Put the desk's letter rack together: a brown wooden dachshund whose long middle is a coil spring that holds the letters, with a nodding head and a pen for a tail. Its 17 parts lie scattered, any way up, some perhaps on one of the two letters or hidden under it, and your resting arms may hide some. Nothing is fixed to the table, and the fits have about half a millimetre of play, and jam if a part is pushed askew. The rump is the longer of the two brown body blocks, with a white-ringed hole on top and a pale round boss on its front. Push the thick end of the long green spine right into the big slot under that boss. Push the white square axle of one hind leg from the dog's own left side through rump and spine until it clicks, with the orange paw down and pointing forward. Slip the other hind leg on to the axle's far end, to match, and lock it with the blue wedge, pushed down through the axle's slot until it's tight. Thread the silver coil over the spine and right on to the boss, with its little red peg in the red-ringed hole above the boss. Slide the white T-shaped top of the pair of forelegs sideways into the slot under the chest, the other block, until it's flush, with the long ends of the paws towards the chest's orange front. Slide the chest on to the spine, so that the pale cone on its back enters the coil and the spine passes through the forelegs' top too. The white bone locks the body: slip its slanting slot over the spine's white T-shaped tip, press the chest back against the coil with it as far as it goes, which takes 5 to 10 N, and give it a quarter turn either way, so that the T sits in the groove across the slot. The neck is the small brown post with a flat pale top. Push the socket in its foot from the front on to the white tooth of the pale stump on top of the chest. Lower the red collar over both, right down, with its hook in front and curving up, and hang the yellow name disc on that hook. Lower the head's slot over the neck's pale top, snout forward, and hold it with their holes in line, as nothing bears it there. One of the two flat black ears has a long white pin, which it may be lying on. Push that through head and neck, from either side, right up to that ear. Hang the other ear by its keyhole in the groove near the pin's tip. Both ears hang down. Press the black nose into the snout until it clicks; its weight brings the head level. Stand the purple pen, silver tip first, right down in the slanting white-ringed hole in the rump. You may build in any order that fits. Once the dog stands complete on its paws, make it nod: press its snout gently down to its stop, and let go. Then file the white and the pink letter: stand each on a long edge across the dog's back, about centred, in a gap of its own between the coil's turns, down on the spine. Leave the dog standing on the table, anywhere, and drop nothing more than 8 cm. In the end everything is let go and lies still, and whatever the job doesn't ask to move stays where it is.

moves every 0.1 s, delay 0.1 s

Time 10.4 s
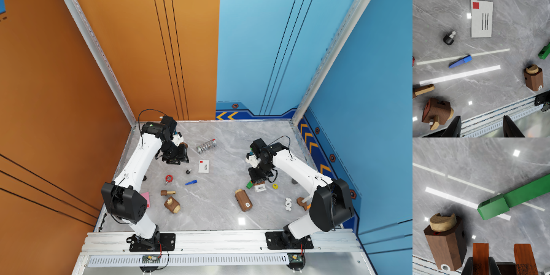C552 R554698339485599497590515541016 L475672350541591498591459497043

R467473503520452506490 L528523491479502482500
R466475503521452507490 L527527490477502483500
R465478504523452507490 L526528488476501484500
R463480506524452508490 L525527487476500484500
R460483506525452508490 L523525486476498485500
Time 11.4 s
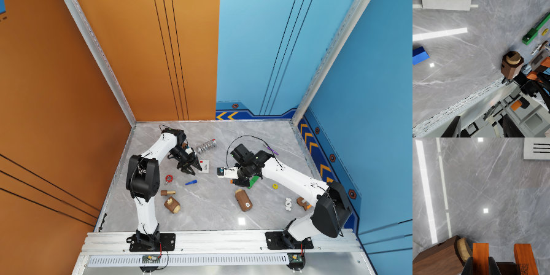C552 R529697337470595512496486599016 L490694348563568463577440521043

R455503494529454509490 L518508485490497493500
R455502494529455510490 L515506487492497494500
R456501491530456510490 L512503490493497495500
R456499489530457511490 L509501490493497496500
R460496489528461511490 L506498491493497497500
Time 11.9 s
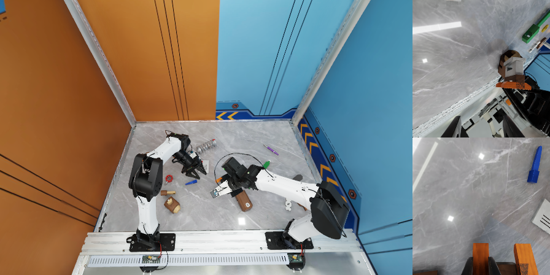C552 R516706330457589515447461576016 L494698346566565462575438523043

R465493491526466511490 L504497491493497497500
R472489495521474510490 L503496491493498497500
R478488497517481509490 L503496490493498497500
R483486499511488508490 L503495490493498497500
R488487500508492507490 L502496491494498498500
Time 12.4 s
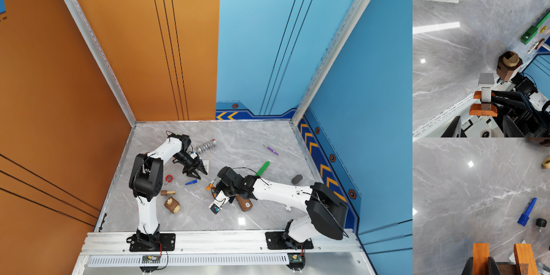C552 R508708327448584518431447548016 L495698346567564462574438525043

R491488500505495506490 L501496493495499498500
R493489499504497506490 L500496495497500499500
R494490498503497505490 L500497497
R494490498502498505490 L499498498
R494489499502498505490
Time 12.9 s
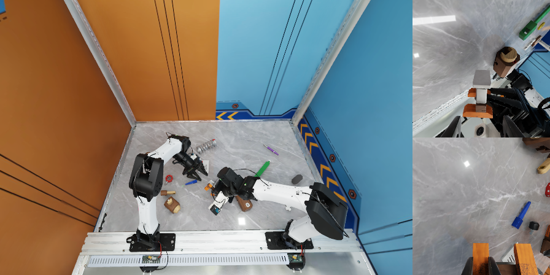C552 R507707327446582519430444544016 L495697344569560459572438529043

R496489499502499504490
R497492500501499503490
R499497499
hold
R501502500
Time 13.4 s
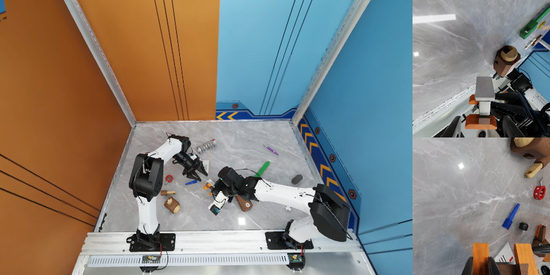C552 R506704327442579519432440541016 L495697343568560459572438530043

R501502500
hold
hold
R501502501
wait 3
L504503500
L508506498499501500500
L513510496
L515513495
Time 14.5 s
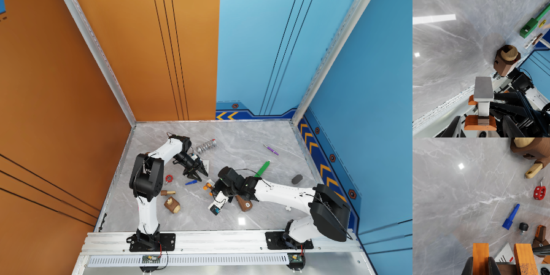C552 R506704327442579519432440541016 L496697343568560458573437528043

L514515495
L512516494497498500500
L511514495498497499500
L511512496498497499500
L510510497498498499500
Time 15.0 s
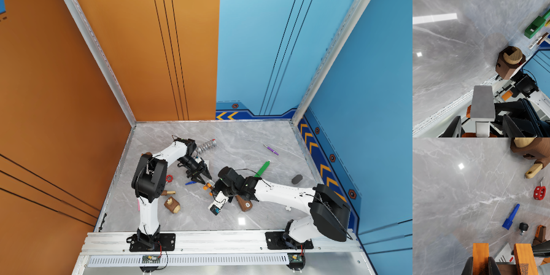C552 R506704327442579519432440541016 L501701340567561457574438527043

L509506499499498498500
L507505499499498498500
L505505499498498499500
L503504498498498499500
L503503498498498499500
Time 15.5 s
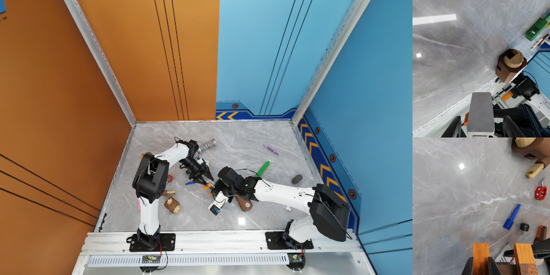C552 R506705327442579519432440542016 L503703340567561458574438527043

L502503498498498499500
L502502498498498499500
L502501499
hold
hold
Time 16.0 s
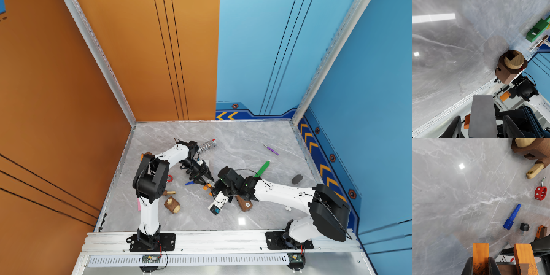C552 R506705327442579519432440542016 L503704340568560458573438529043

hold
hold
hold
hold
L500500500500500500460
L500499500500500500460
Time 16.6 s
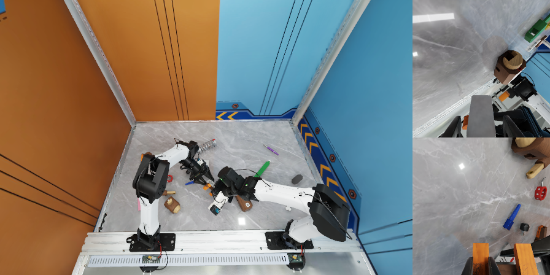C552 R506705327442579519432440542016 L504704340568560458572438529034

L500499500500500500477
L500499500500500500477
L500499500500500500477
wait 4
R500500499500500500514
R500499500500500500513
R500499500500500500512
hold
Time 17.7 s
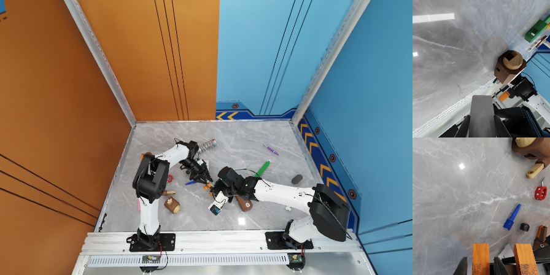C552 R506705327442579518432440542028 L504704340568560458572438529024

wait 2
R502498501 L496500505503499498490
R503496501 L492500511506497497490
R507490499 L482498524515494492490
R510483498 L473496536524492488490
R513474496499500500500 L462494547534490486490
R518470493496500498500 L454493557542488487490
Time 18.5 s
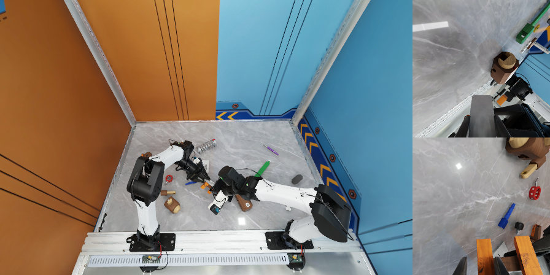C552 R505702327440578520433438540029 L499702343575558468566430527024

R503471493489498496500 L450491557547488489490
R482465499485497497500 L453488552549491491490
R463469502480495497500 L453486546550492494490
R458482500476495495500 L451483545551492496490
R460497495472495493513 L448480540551492500490
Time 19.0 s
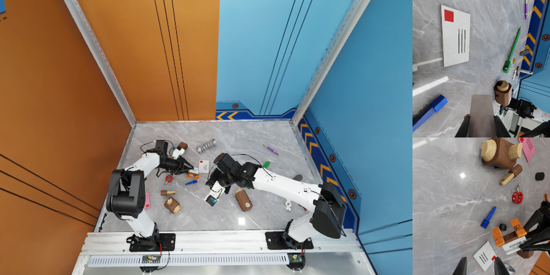C552 R498688329440580508430444544029 L477698358583555512555417501024

R461502491471496492513 L446476538552492503490
R461506489470497492519 L446473533553492508490
R461509488470497493513 L445471528553492511490
R464516484469498492520 L445468523552491515490
R467522480467498491513 L444466519552491517490
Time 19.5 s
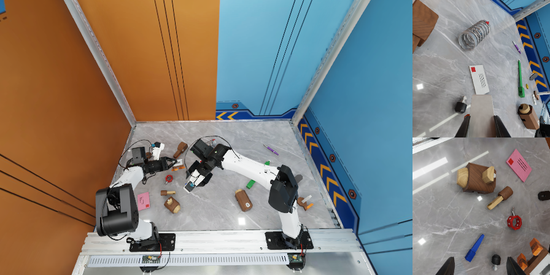C552 R476689333446581478425464555060 L453691366573541554564431466024

R472527476467498491519 L445463513551490521490
R476529473468499491513 L446461508550490524490
R484530470471500491520 L449459502549489527490
R487527469474500491513 L451458497548489530490
R492520470481500493507 L459461494542489529490
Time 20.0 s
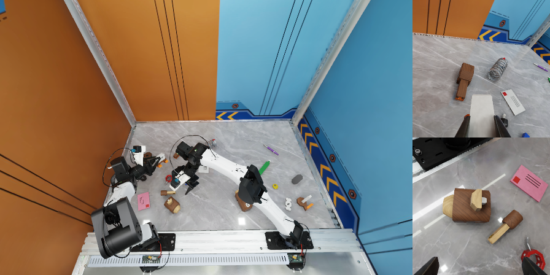C552 R464702328452574454422488561091 L433682365554522581583469453024

R493513474487501496500 L465463492537490528490
R498508479491501496500 L476468494529493524490
R497502485494501498500 L482474496523494520490
R496491492497501501500 L489482499516496515490
R498491494497501501500 L492488501512497510490
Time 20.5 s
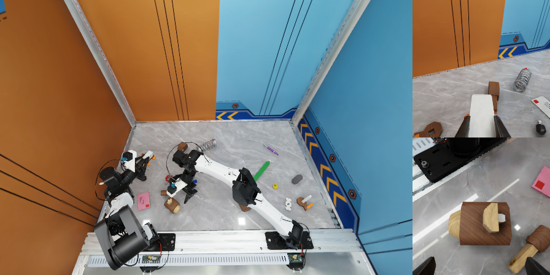C552 R462708322456572447421497562091 L425675362544509589590499456024

R499492494497501501500 L493491502509498508490
R500492494497501500500 L493492502507498507490
R500491494 L492494503506497506490
R500489494 L492495503506497505490
R500489495 L493495503505497504490
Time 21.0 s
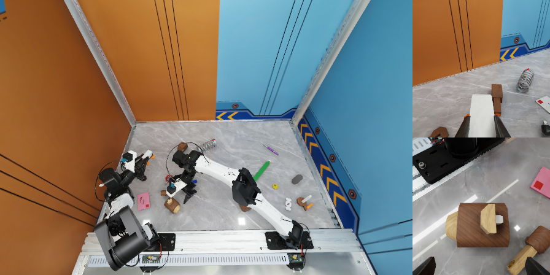C552 R462709322455572447422498562091 L425673361544507590590505456024

R500490495 L495497503504498503490
R501491497 L496498502502498502490
R501491499 L497500501
R500494500 L498501501
R500498500 L499501500
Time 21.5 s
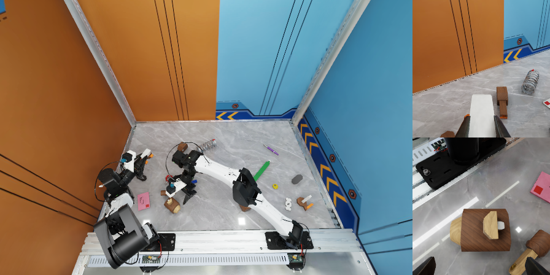C552 R462706321455570445422499563091 L424672362542504591590511458024

L499501500
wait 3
R497505496
R495510492500499500500
R492515487
R489519485
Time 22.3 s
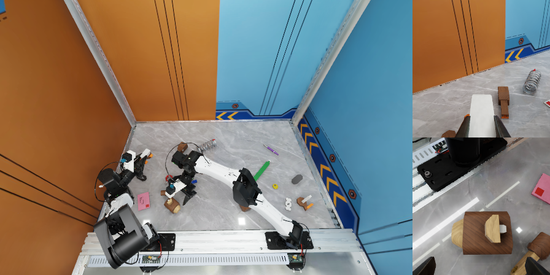C552 R461707319456570445422499562091 L423672362541504591590511458024

R488520486
R487519489
R488516493
R490516495
R492514497
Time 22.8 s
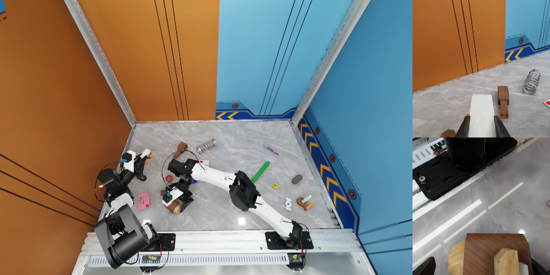C552 R458713313456570444421500561091 L423672362541505591590510458024

R493513497
R495512499
R498512500
R500512500
R501511501
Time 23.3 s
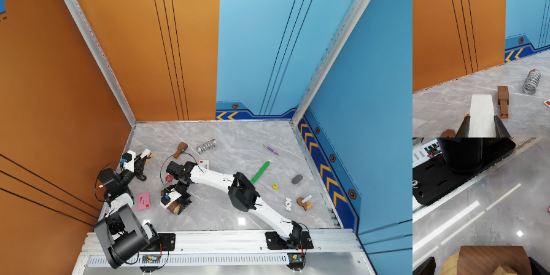C552 R456714311455570444421499562091 L423672362541505591590510458024

R501510501
R501509501
R501509501501500499460
R501508501501500499460
R501506501501500499460
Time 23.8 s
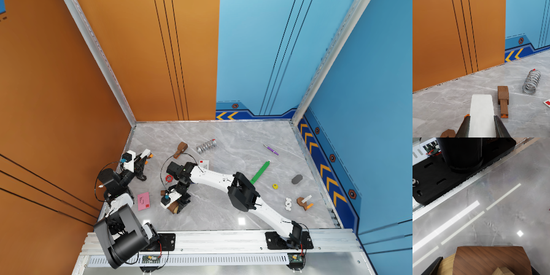C552 R455715311455570444421499562074 L423672362541505591590510458024

R501507501501500499460
R501507501501500498460
R501506501
R501507501501500498460
R501506501501500498460
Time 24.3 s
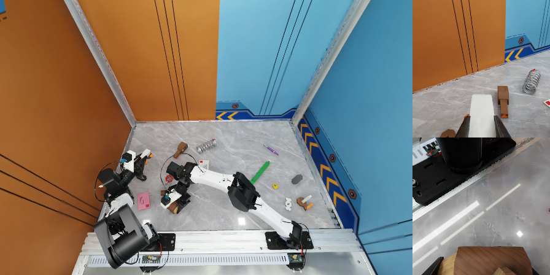C552 R455715311455569444421498562073 L423672362541505591590510458024

R501506501501500498460
R501506501
R501506502
R501506502
R501506502
R501506502
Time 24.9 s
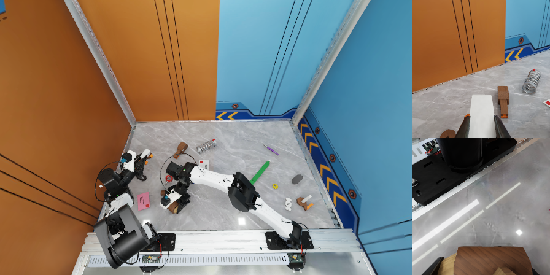C552 R455715311455571445421498562073 L423672362541505591590510458024

R501505502
R501505501
R501506500
R501505499
R501505499
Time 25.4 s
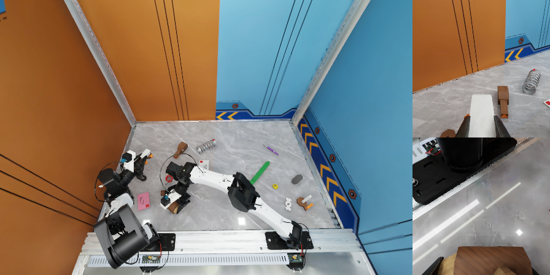C552 R455715311455571445421498561073 L423672362541505591590510458024

R501505500
R500499500 L506501504500502500490
R500492500 L511502508500504500490
R504482507500501500490 L525504517500509500490
R508472515501503501490 L536507526501513501490
R521463534502507501490 L546507531502515501490
R532454552502510502490 L550504533504515502490
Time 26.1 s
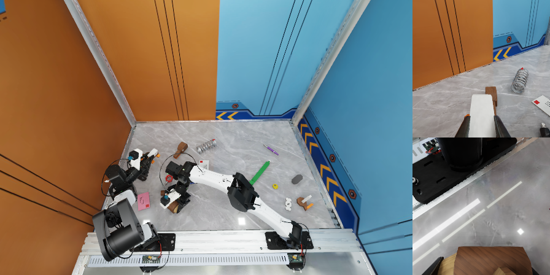C552 R456715312456571445421500562073 L433676366552507585585507447024

R545446566503513503490 L554504530506515502490
R553439570504515504490 L555504529506515502490
R557433562505513506490 L556507524506515502490
R555429551506511508490 L557507521505515501490
R555429543507510508490 L559510516505516501490
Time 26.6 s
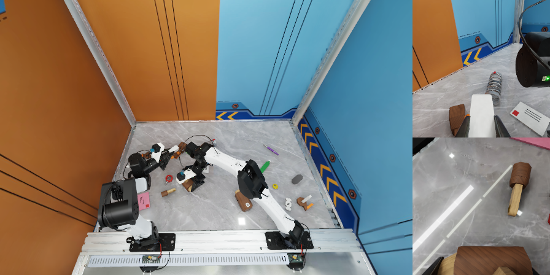C552 R478710343450575457438503578073 L459683376574507566566508425024

R558433539507510508490 L560512513505516501490
R562437534506511508490 L561515508504517501490
R565441533506512508490 L561517505504518501490
R569444532507513508490 L559518501504518501490
R569446531508513508490 L559520497504518500490
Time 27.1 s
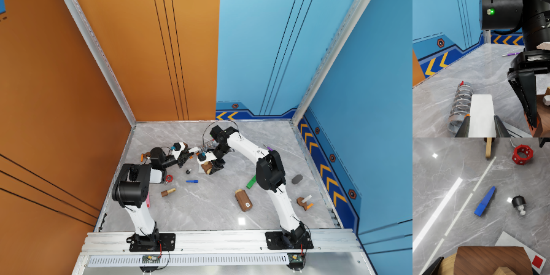C552 R504700362443576470454501589073 L484690379589507545545509411024

R564455530508512510490 L552518495503516500490
R558463533508512512490 L547515495503514500490
R531479531507508515490 L535508499503509500490
R506489531507504518490 L528504502503505499490
R487490523507500518490 L519503504503502499490
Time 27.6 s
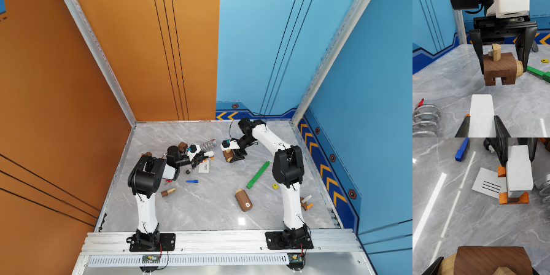C552 R528700377437576484472497596073 L501696377595507530530509405024

R479492515505497517490 L514503505
R483482509505498514490 L509503505
R485470506506498513490 L506503505
R487462504507498512490 L504503505
R488462502506498512490 L504503505
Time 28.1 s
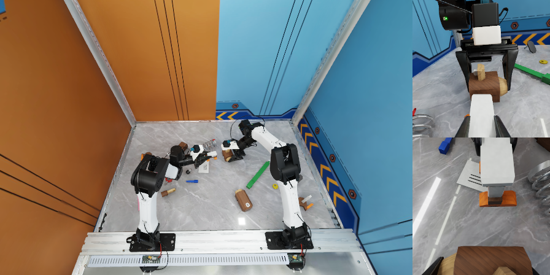C552 R526707381433572484472496596073 L504696377596506528528511405024

R489463502506498511490 L504503505
R489464501506499511490 L504503505
R490466501505499509490 L503503504
R493470500505499507490 L502502502
R495474499504499505490
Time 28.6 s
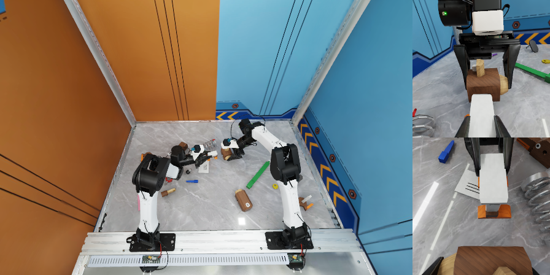C552 R524704382429568485472492596073 L505697378595506529528512405024

R497482499503499504490
R498492499
R500502498
R501506499
R501506499
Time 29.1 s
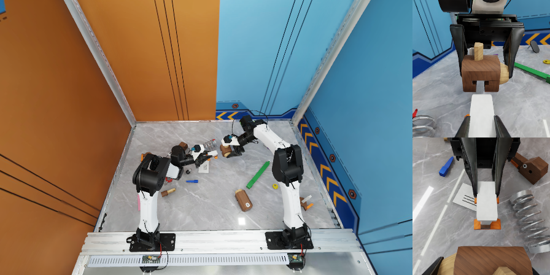C552 R523697382425565487472486595073 L505696379595506530529512405024

R501506499
R501506499
R501506500
R501506500
R501506500
R501506500
R501506500
R501503500 L502500501
R500500500500500500490 L504499502501501499490
L509499504
L512500505
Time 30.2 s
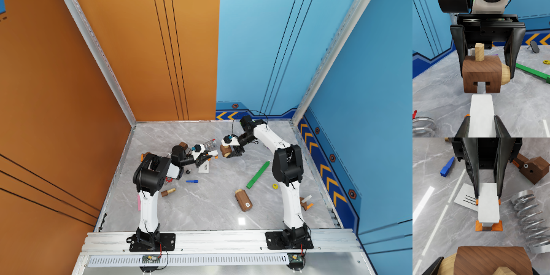C552 R523697382425565487472487595073 L506697379596505529528512405024

L512499504
L510499504
L506500504
L504501504
L501501503
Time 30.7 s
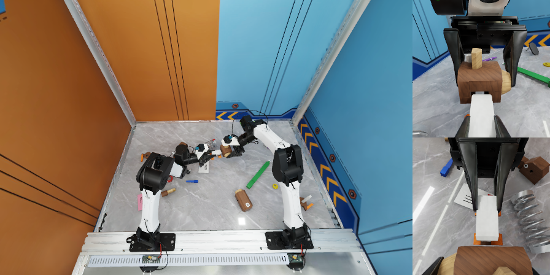C552 R523697382425565487472487595073 L511696380596504528527513405024

L500501502
hold
hold
hold
L500500501
hold
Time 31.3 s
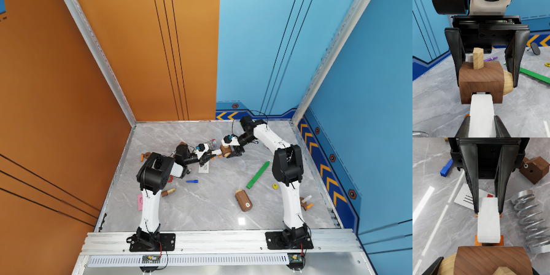C552 R523697382425565487472487595073 L511696380596504528528513405024

L499500501
hold
hold
hold
hold
hold
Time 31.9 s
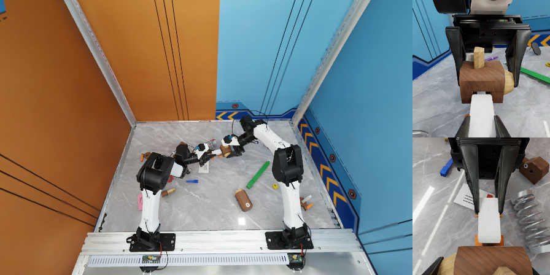C552 R523697382425565487472487595073 L511697381596505529528512405024

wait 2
L501499500
L502499500
hold
L501500501
L502500500
L502501500
L502501500
L502501500
L502502501
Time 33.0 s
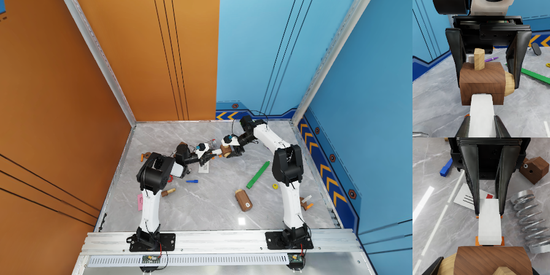C552 R523697382425565487472487595073 L511696381596504529528513405024

L502502501
L502502500
L502502500
L502502500
L503502500
L503502500
L503502501
L503502500
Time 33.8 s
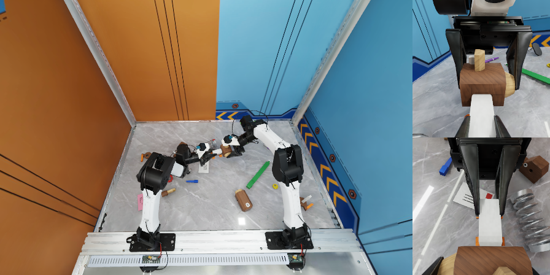C552 R523697382425565487472486595073 L512696381596504529528513405024

L502502500
R498499498 L505501500
R498499498 L507501501
R498499498 L510501502
R497499498 L511501502
R495499497 L512501502
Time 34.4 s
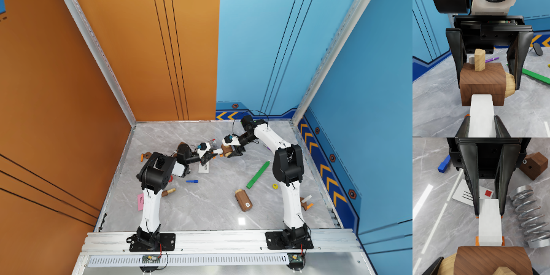C552 R525697383426566488473486595073 L513697382596505529528512405024

R494498496 L512500501
R492497495499498502490 L511499501
R492497494499498503490 L511499500
R491497494499498503490 L510498500
R491496494498498503490 L510498500
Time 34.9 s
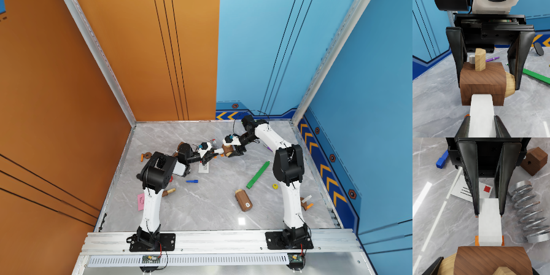C552 R526698384427568490473486595073 L514697383596505529528512405024

R490496493498498503490 L509498499
R490496493498498504490 L509498499
R490496492498498504490 L509498499
R490496493498498504490 L509497498
R490496492498498504490 L509498498
R490495492498498504490 L509497498
R490495492498498504490 L509497498
R490495492498498504490 L509497498
R490495492498497504490 L509497498
R490495492498497504490 L509497498
R490495492497498504490 L509497498
R495498496499499502490 L502499500
R500500500500500500490 L495501502502501498490
L493503501503501497490
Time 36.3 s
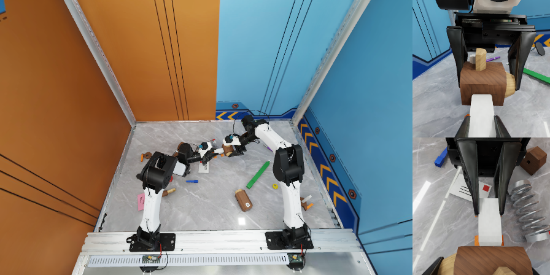C552 R526698384427568490473485595073 L514698383596505529528511405024

L491503500503502496490
L492501499503502497490
R503500501 L493499500
R504500502 L493499500
R505500502 L494499500
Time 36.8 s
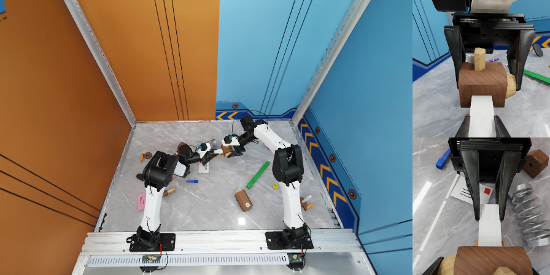C552 R524698383427567489472485595073 L514698383596502527527513405024

R505500502 L494500500
R505501502 L494500501
R504501501 L494500500
R503501501 L495501501
R503502501 L497501501
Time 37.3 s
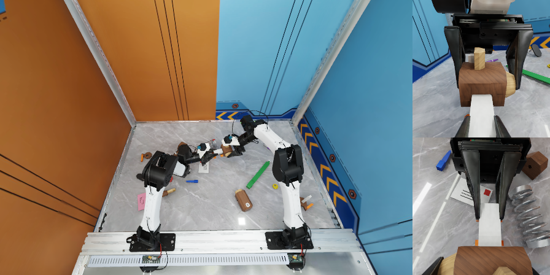C552 R524698383426567489472485595073 L513698383597501526526513404024

R503501501
R503502501
R503502501
R502501501
R502502501
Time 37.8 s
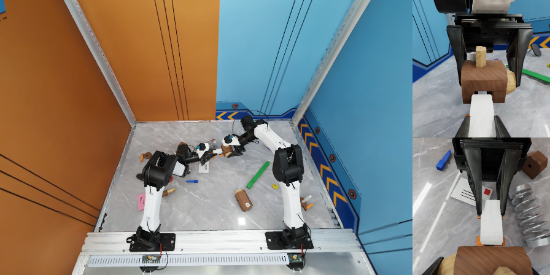C552 R525698383426567489472485595073 L512698383596501527526513404024

R501501501
hold
L501500498
L501500498
L502500497
L502499497500500501490
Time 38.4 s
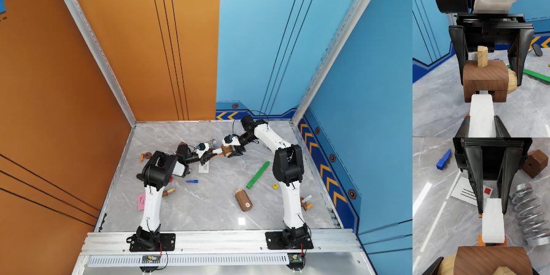C552 R525698383427567489472485595073 L512699383596501527527513405024

L502498496
L502497496
L502495496
L502493497
L502492499
